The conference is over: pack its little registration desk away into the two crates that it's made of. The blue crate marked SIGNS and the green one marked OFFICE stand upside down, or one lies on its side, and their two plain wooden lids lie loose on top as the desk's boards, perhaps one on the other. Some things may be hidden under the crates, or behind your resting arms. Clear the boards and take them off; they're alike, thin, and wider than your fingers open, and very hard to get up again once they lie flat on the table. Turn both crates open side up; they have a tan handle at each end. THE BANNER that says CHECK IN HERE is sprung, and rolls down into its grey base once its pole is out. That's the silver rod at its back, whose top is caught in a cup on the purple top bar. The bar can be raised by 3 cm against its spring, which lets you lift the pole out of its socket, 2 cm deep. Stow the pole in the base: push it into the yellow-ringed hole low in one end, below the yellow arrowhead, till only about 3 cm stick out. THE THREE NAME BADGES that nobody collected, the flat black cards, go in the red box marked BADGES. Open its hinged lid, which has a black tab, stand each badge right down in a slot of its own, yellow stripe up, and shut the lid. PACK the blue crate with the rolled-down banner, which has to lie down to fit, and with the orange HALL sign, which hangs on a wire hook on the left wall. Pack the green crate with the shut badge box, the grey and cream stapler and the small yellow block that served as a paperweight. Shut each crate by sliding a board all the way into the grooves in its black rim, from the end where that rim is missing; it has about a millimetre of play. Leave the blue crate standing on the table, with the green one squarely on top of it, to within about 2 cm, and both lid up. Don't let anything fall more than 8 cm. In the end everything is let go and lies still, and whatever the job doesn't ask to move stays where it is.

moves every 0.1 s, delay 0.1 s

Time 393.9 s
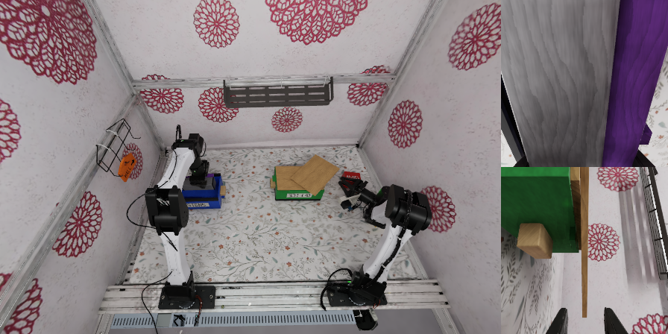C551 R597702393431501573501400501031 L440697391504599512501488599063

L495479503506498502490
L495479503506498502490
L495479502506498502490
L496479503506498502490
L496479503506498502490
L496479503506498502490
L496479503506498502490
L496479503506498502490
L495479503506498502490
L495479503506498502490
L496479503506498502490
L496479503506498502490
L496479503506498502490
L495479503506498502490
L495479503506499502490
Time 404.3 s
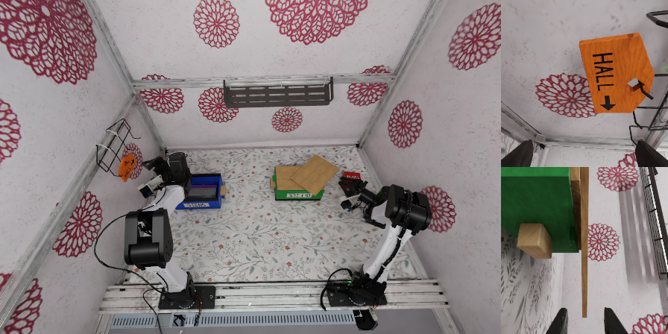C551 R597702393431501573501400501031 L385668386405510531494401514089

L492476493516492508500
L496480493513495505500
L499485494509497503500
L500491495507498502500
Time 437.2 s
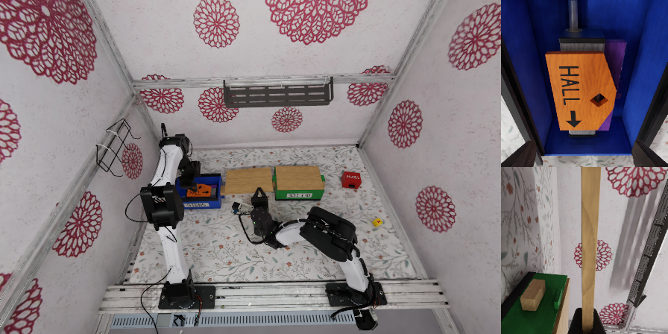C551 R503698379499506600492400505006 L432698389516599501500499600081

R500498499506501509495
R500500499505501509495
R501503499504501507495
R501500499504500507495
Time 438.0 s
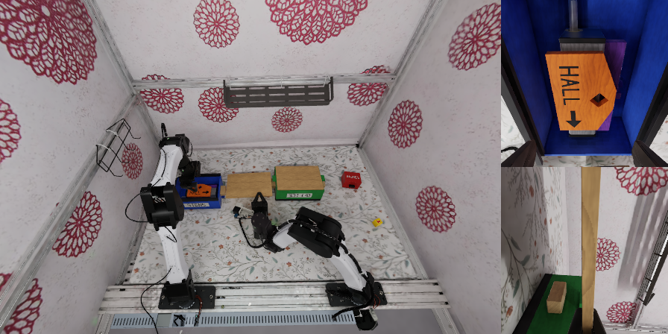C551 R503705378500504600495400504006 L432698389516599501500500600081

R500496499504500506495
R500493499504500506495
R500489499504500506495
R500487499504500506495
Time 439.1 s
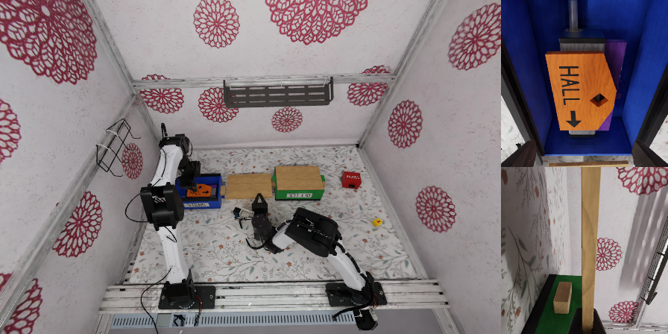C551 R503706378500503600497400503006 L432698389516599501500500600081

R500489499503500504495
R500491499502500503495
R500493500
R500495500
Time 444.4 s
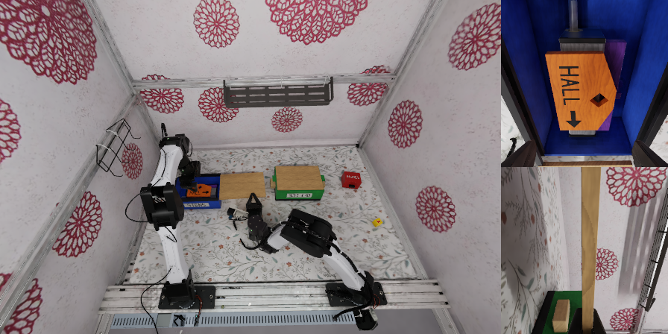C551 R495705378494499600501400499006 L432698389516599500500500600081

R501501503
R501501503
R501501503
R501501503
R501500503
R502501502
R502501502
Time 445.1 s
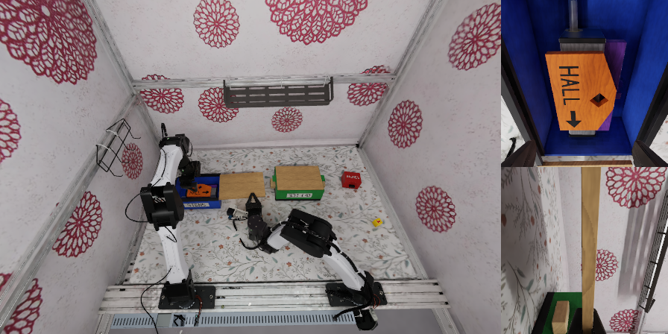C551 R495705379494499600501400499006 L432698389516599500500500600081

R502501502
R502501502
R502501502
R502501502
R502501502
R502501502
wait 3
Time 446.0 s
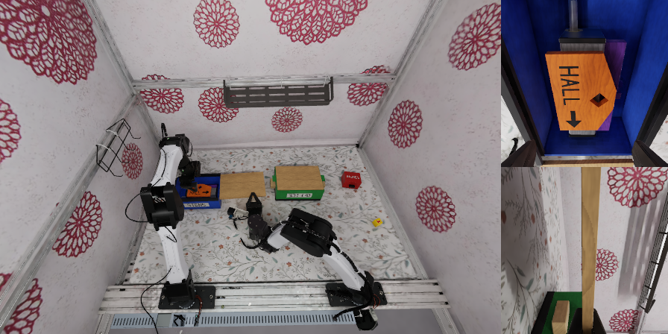C551 R496706379494500600500400500006 L432698389516599500500500600081

hold
R500500499500501500495
R500501499499502500495
hold
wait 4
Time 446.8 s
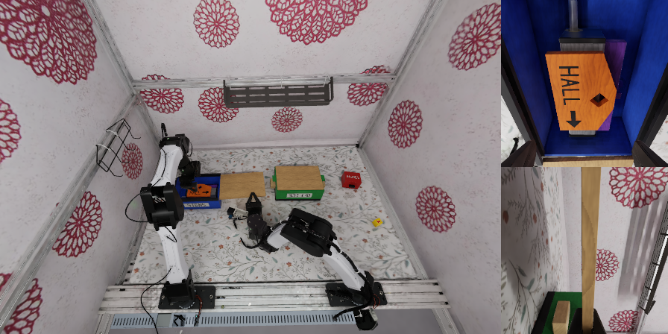C551 R495706380495501600499400501006 L432698389516599500500500600081

R502499499
R502499499
R501498499
R500498499
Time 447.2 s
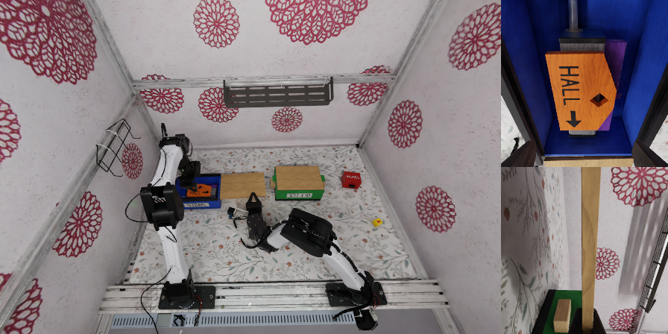C551 R496706380496501600498400501006 L432698389516599500500500600081

R500498499
R500497499
R500497500
R500497499
R500497499
R500497499
R500497499
R500497499
R500497499
R500497499
R500497499
R500497499
R500497500
R500498500
R500498499
R500498499
R499498499
R499498498
R498497497501501501495
R498497496
R498497496
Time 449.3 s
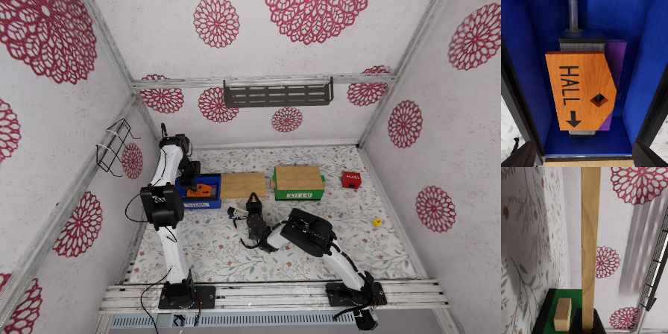C551 R496706379497501600499400501006 L432698389516599500500500600081

R498497498
R499498499
R499498500
R499498500
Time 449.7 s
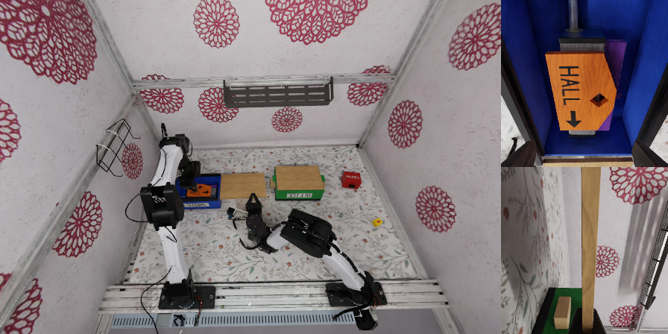C551 R496706379497500600500400500006 L432698389516599500500500600081

R498498500
R498498500
R498498500
R498498500
R498498500
R498498500
R498498500
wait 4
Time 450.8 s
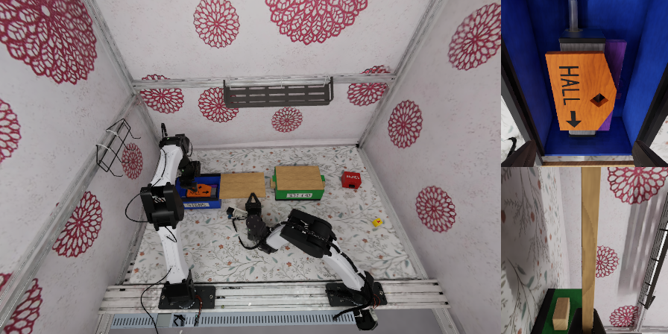C551 R495705378497500600501400500006 L432698389516599500500500600081

hold
R500501499
R500500499500501499495
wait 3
R501501500
hold
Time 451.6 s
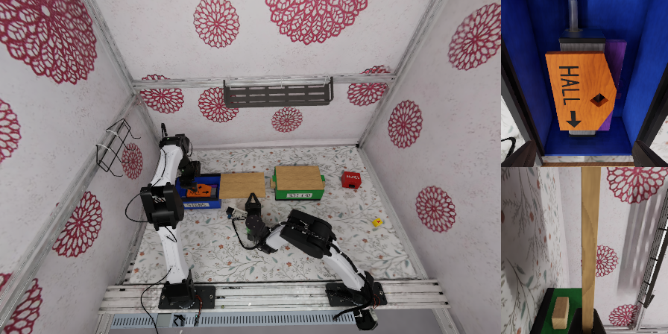C551 R495705378498500600500400500006 L432698389516599500500500600081

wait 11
R500502500499500498495
R500502499
hold
hold
hold
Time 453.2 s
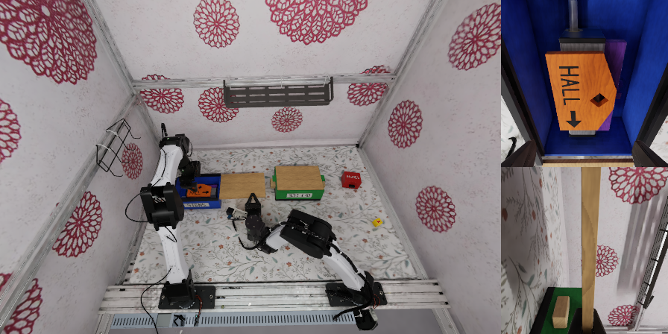C551 R495706378498500600499400500006 L432698389516599500500500600081

hold
hold
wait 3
R499498502501499499495
R498498503
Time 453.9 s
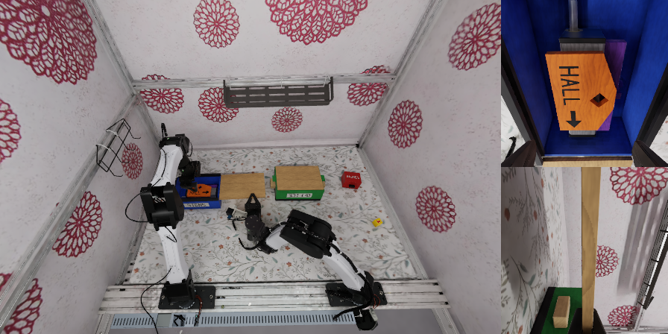C551 R495706378498501600498400501006 L432698389516599500500500600081

R496497504501498499495
R495496506501497500495
R494496507501496501495
R493495508501495501495
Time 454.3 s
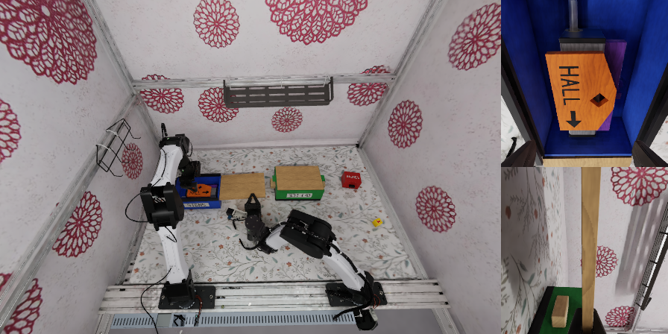C551 R495706378497501600496400501006 L432698389516599500500500600081

R491495508501495501495
R490494509501494501495
R490494508501494501495
R491495506501494501495
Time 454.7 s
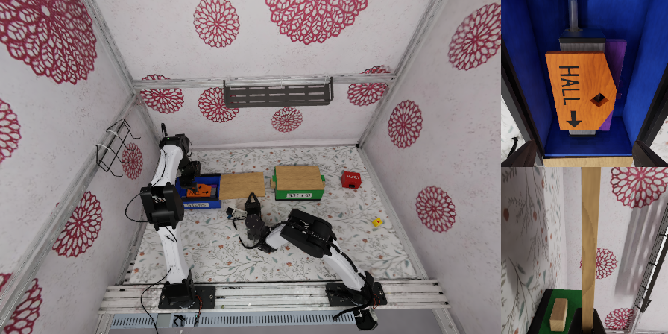C551 R495705379497501600495400500006 L432698389516599500500500600081

R491495505501495501495
R491496504501495501495
R491496504501495501495
R491496504500495502495
R491496504500495502495
R491496504501495502495
R491495504501495502495
R491495504501495502495
R491495504501495502495
R491495504501495502495
R491495504501495502495
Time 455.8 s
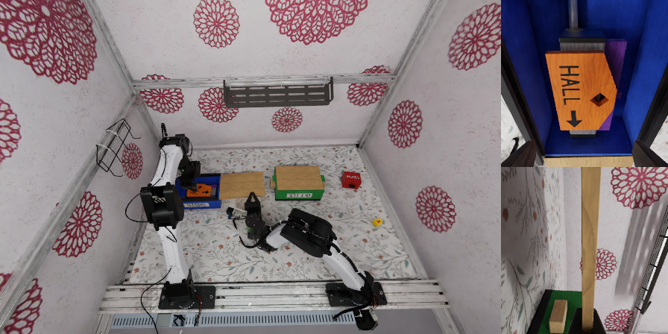C551 R495705380496501600495400501006 L432698389516599500500500600081

R491495503501495502495
R493496502501496502495
R495497501
R495498500
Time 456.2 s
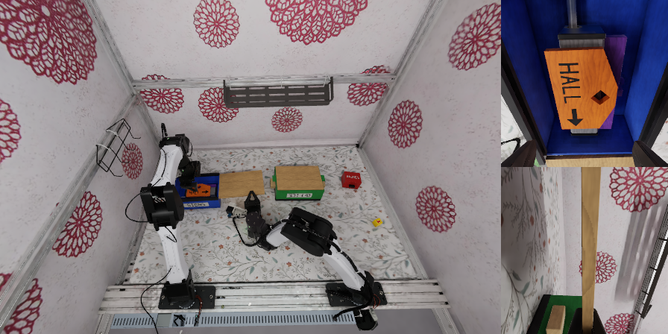C551 R494705381494501600495400500006 L432698389516599500500500600081

R495498499
R496498499
R496498499
R496498499
R496498499
R496498499
R496498499
R496498499
R499499499
R505500499
R510501500
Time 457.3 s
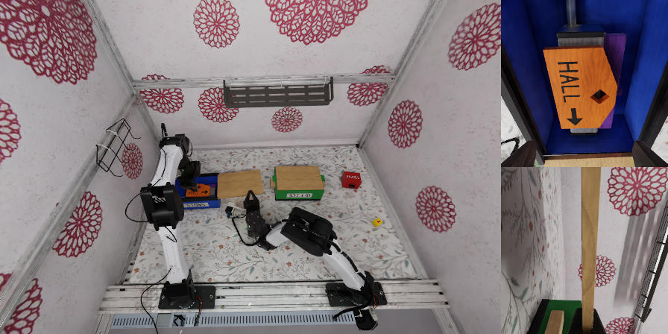C551 R493704381491500600496400500006 L432698389516599500500500600081

R513501500
R513501499
R512500499
R511499500499503500495
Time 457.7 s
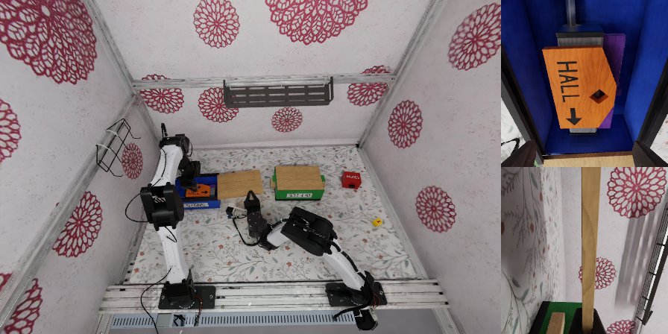C551 R493705381489500599496400499006 L432698389516599500500500600081

R511499500499504500495
R511499500499504500495
R511499500499504500495
R511499500499504500495
R511499500499504500495
R511499500499504500495
R509500500500503500495
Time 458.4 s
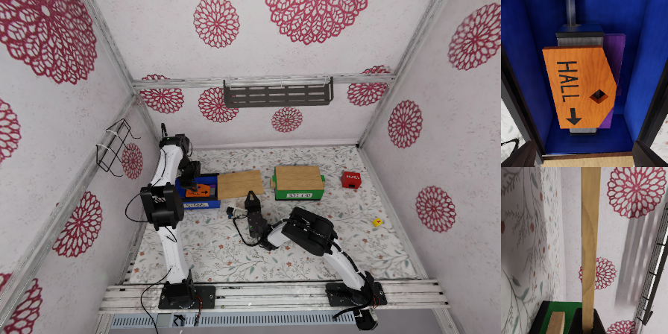C551 R493704381489500599496400500006 L432698389516599500500500600081

R507501500
R506501500
R505501500
R505500500
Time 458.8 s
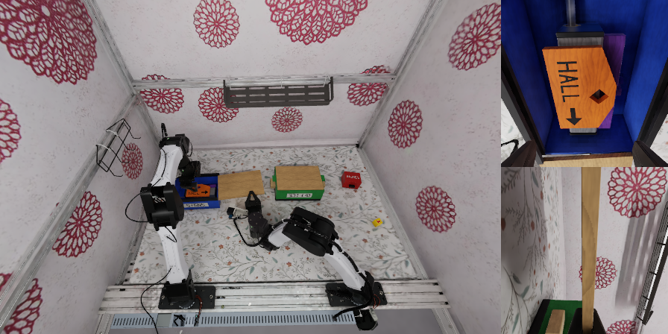C551 R494705381489501599496400500006 L432698389516599500500500600081

R505500500
R505500500
R505500500
R505500500
R504500501
R504499501
R503500501
R502500501
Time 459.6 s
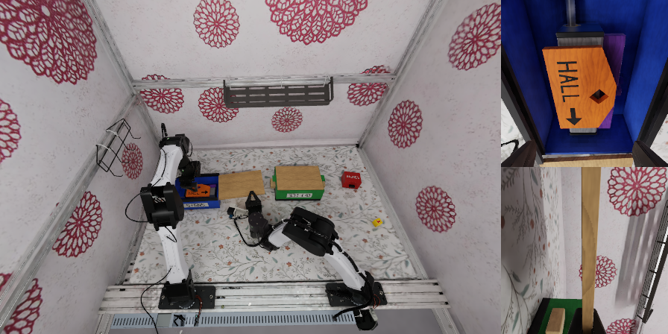C551 R494704381490500599496400500006 L432698389516599500500500600081

R502500501
R502501501
R502500501
R504500500
R507501501
R507502500500502501495
R506501500500503502495
R504502499500504504495
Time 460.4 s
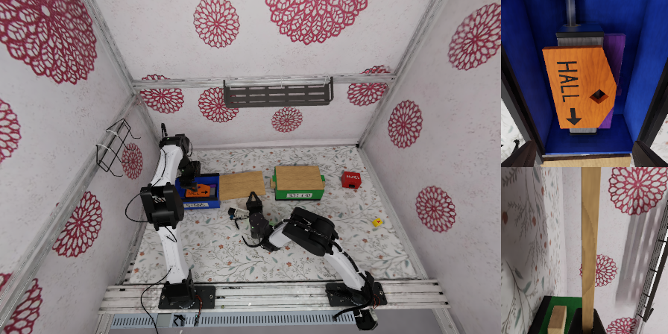C551 R495705380490501600496400500006 L432698389516599500500500600081

R502504498500506506495
R502504498500505505495
R500504499500504504495
R498505499500502502495
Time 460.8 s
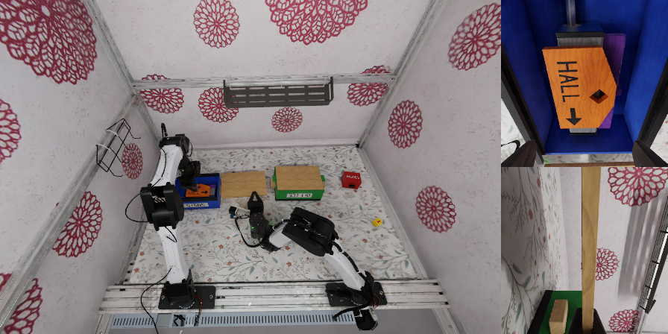C551 R497705380495500600500400500006 L432698389516599500500500600081

R496505499
R496505500
R496505500
R495505500
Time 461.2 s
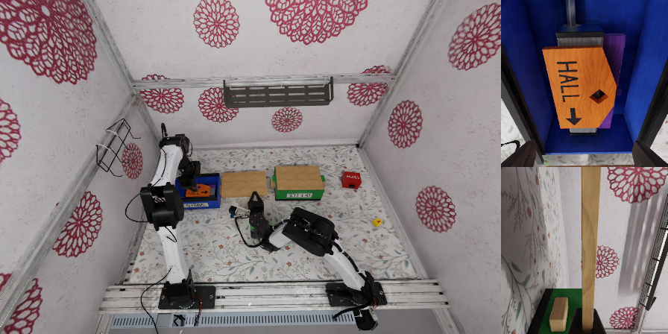C551 R498705380496500600501400500006 L432698389516599500500500600081

R495505500
R495505500
R496505499
R496506499
R496506499
R497507500
R497507500
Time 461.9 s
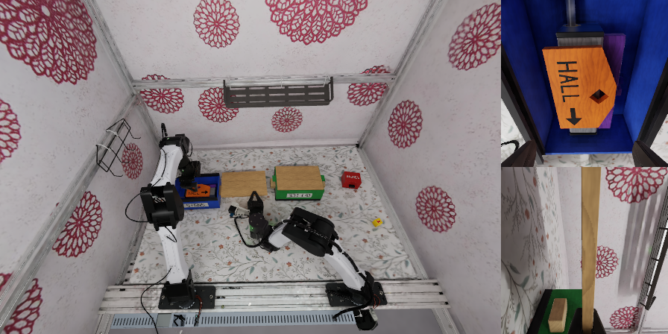C551 R497704380496499600502400499006 L432698389516599500500500600081

R497507500
R497508500
R498508500
R498508500
R499509499
R498509499
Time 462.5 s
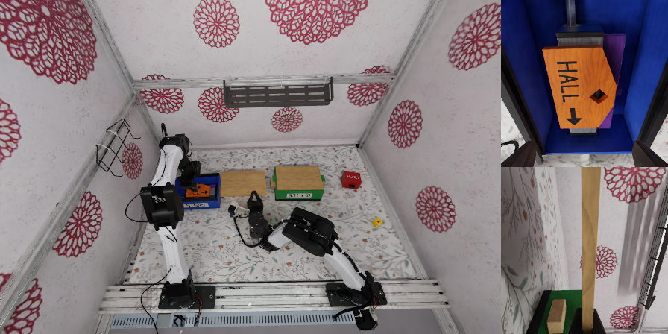C551 R497704380496499600502400499006 L432698389516599500500500600081

R499509499
R499509499
R499509500
R499509499
R499509499
R499509500
R499509500
R499509499
R499509499
R499509500
R499509500
R499509499
R499509499
R499509500
R499509499
R499509499
R499509500
R499509500
R499509499
R499509499
R499509499
R499509500
R499509500
R499508500
R499506500
R499506500
R499505499
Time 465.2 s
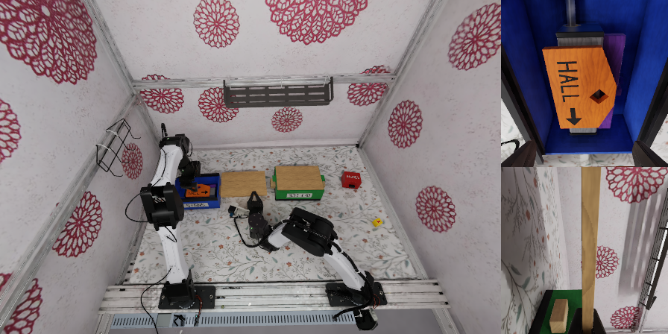C551 R497705380496500600502400500006 L432698389516599500500500600081

R499504499
hold
hold
hold
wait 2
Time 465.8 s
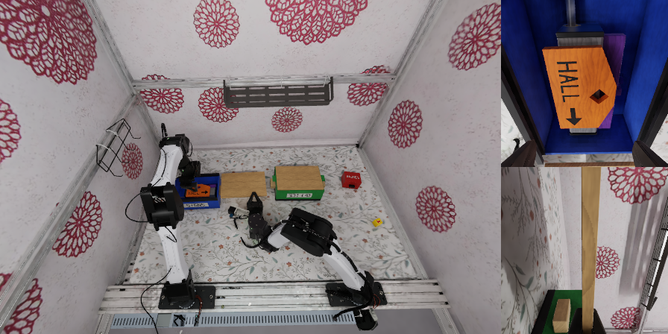C551 R497706380496500600501400500006 L432698389516599500500500600081

hold
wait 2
R498499501
R496499502500498500495
R495499503500497499495
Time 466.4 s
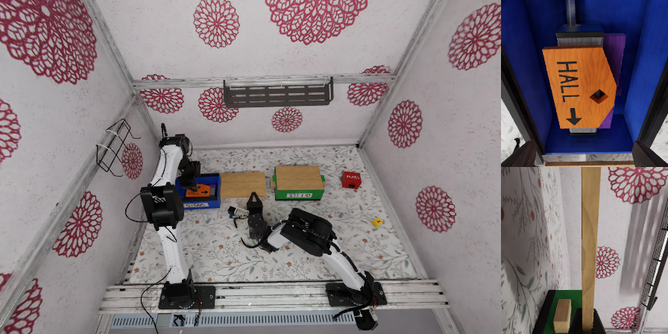C551 R496706380496500600502400500006 L432698389516599500500500600081

R494500503500496498495
R495500502500496498495
R496501502499497498495
R498501502499497498495
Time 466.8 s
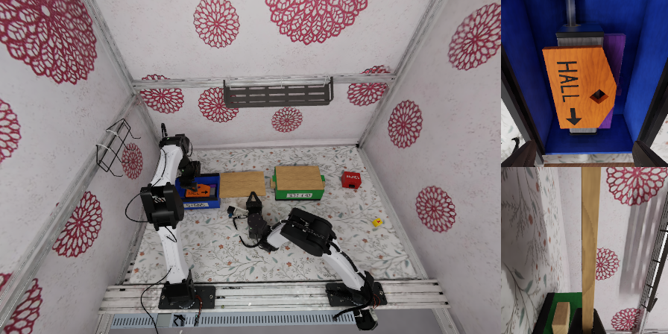C551 R495705380495499600502400500006 L432698389516599500500500600081

R498501502499498498495
R499501502499498498495
R499501502
R499501502
R499501502
R499501502
R499501502
R499501502
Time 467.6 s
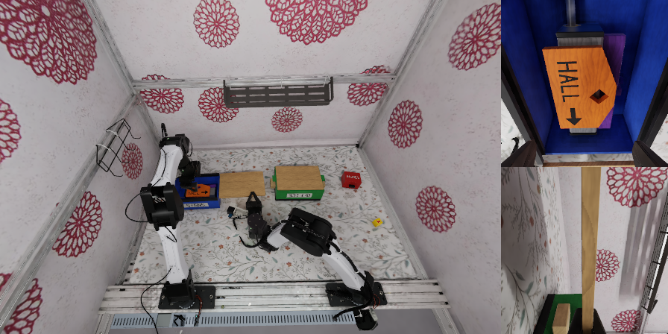C551 R495706380494500600501400500006 L432698389516599500500500600081

hold
hold
hold
R501498501
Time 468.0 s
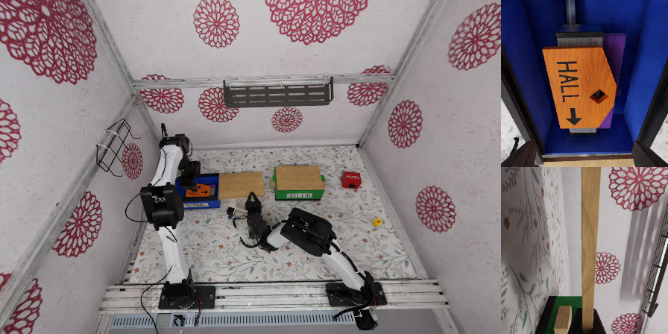C551 R494706380492501600500400501006 L432698389516599500500500600081

R501498501
R501498501
R501498501
R501498501
R501498500
R501498500
R501498500
R501498500
R501498500
R501498500
R500498500
R500498500501502500495
R500498500
R500498500
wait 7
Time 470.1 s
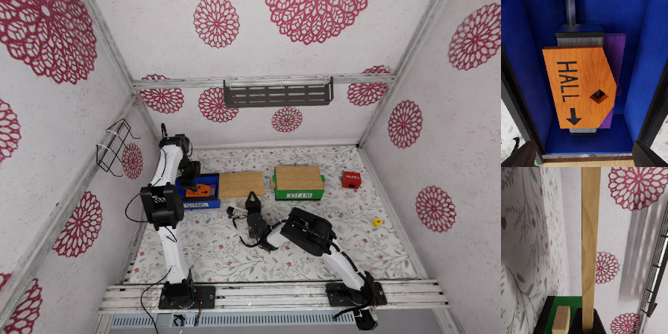C551 R494706381493500600500400500006 L432698389516599500500500600081

hold
hold
R500502499
R499502500
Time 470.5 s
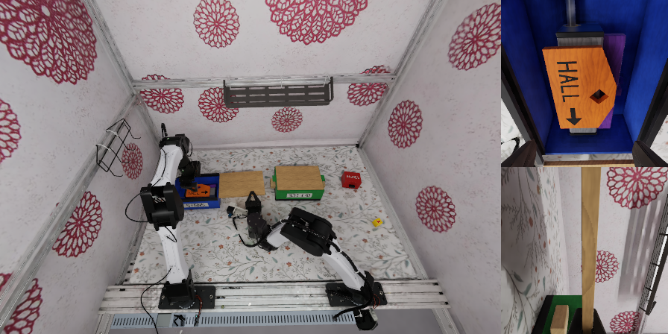C551 R495705381494500600501400500006 L432698389516599500500500600081

R500502500
R500503500
R500503500
R500503500
R500503498
R499503496
R499503495499501499495
R498503493
R498503494
R497503495
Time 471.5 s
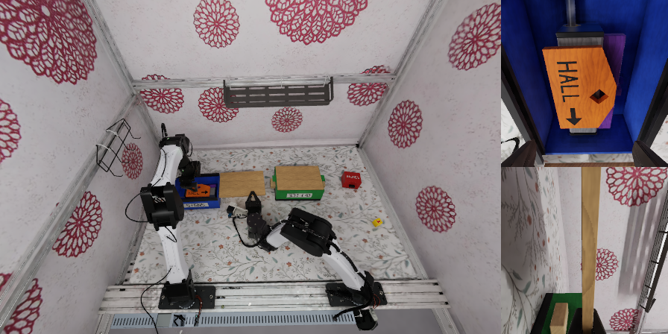C551 R495705380496499600501400499006 L432698389516599500500500600081

R498503497
R499503497
R498503497
R498503497
R498503497
R498503497
R498503497
R498503497
R499503498
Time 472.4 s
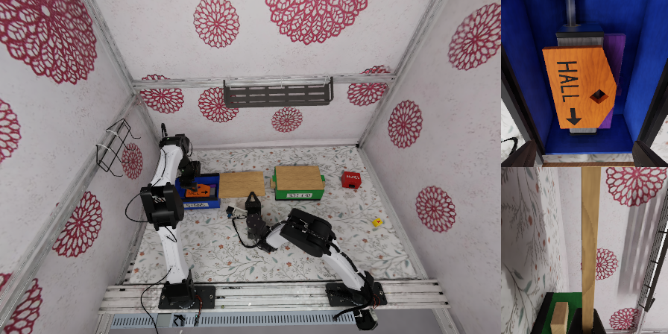C551 R494705379495499600501400499006 L432698389516599500500500600081

R500503499
R501502500
hold
hold
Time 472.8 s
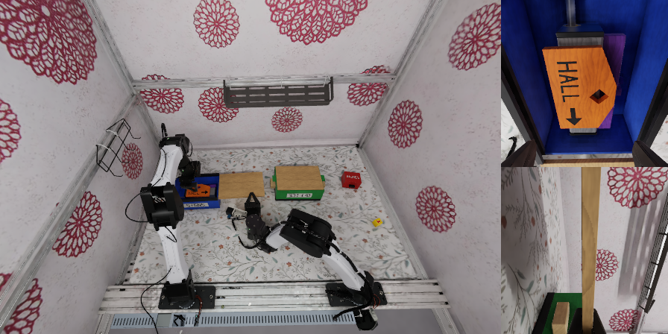C551 R494705379495500600500400500006 L432698389516599500500500600081

hold
hold
hold
hold
hold
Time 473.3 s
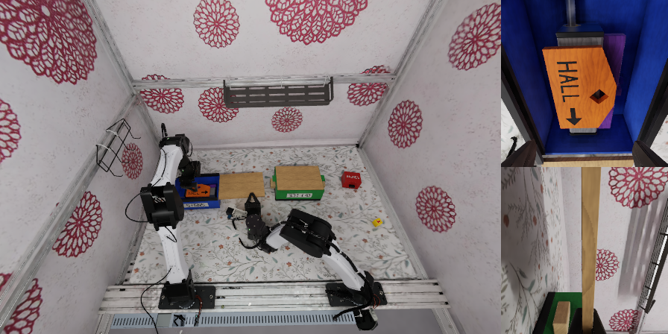C551 R494706379495501600499400501006 L432698389516599500500500600081

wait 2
R499498502
R499498504
R499498505500499499495
R498497506
R497497506
R498496505
R498495505
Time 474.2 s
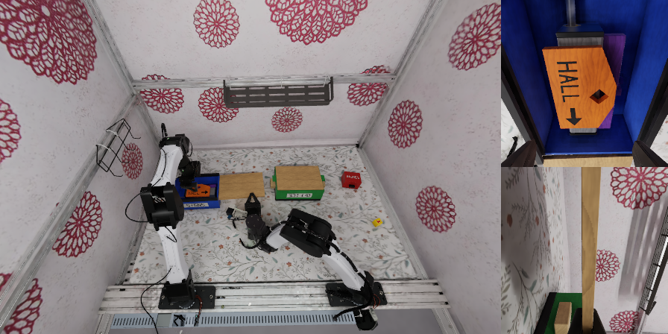C551 R494707379495501600498400501006 L432698389516599500500500600081

R498495504
R498495504
R498495504
R498495504
R498495504
R498495504
R498496503
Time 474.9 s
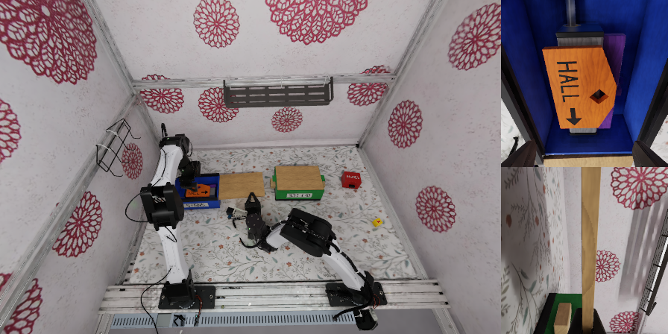C551 R494706380495501600499400501006 L432698389516599500500500600081

R499498501
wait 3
R500500499
R500500497
R501500496500501500495
R501500495500502500495
R501500496
R502500497
R502500497
R502500497
R502500497
R502500497
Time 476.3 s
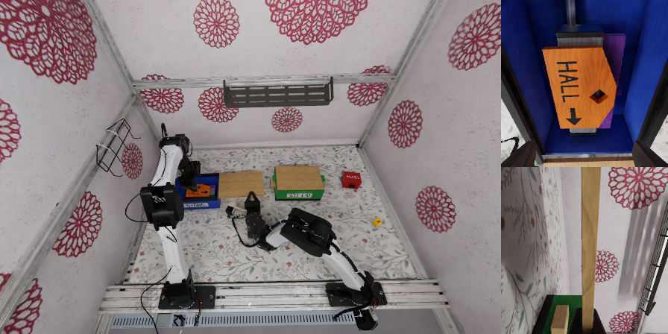C551 R494705381495500600499400500006 L432698389516599500500500600081

R501500497
R500500497
R500500498
R500500498
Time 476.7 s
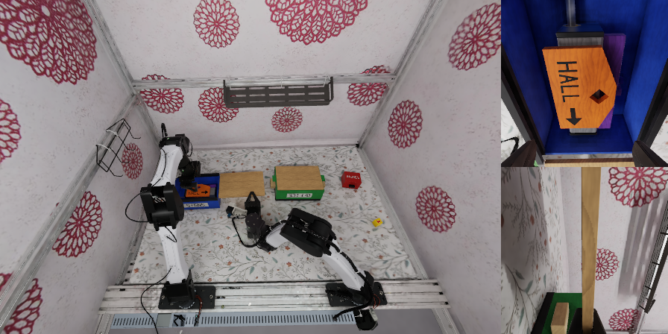C551 R495705380496500600499400500006 L432698389516599500500500600081

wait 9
R499500501
R497499502500498499495
R496498503
R494497504500497499495
R493497505500496498495
R492496506501495498495
R492495507501495498495
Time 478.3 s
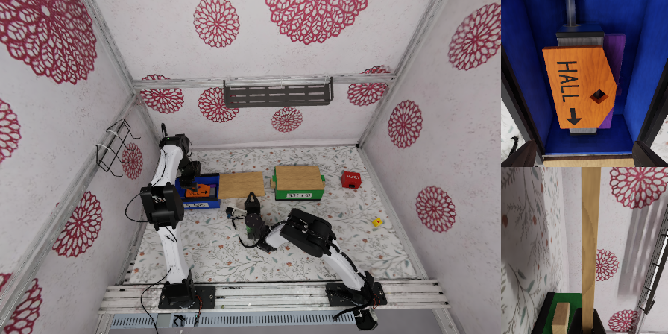C551 R494706380495501600498400501006 L432698389516599500500500600081

R491494507501495499495
R491494506501495500495
R490494505501495500495
R490494505501495500495
